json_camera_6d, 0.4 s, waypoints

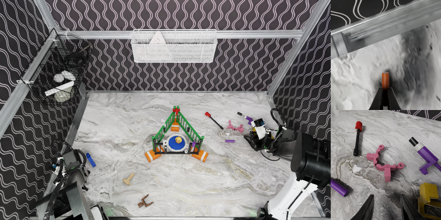R 424 129 1000, -40 -22 89, 88 -36 31, 39. L -402 318 874, -46 41 79, 37 -72 59, 9. Camera 891, -1 -63 -78
{"right": {"position": [0.424, 0.129, 1.000], "rotation": [-0.249, -0.908, -0.337, 0.881, -0.357, 0.311], "gripper": 0.039}, "left": {"position": [-0.402, 0.318, 0.874], "rotation": [-0.807, -0.562, -0.180, 0.371, -0.720, 0.586], "gripper": 0.009}}

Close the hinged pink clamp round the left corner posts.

{"right": {"position": [0.419, 0.114, 0.992], "rotation": [-0.260, -0.881, -0.396, 0.863, -0.396, 0.315], "gripper": 0.040}, "left": {"position": [-0.402, 0.318, 0.874], "rotation": [-0.807, -0.563, -0.181, 0.370, -0.720, 0.587], "gripper": 0.000}}
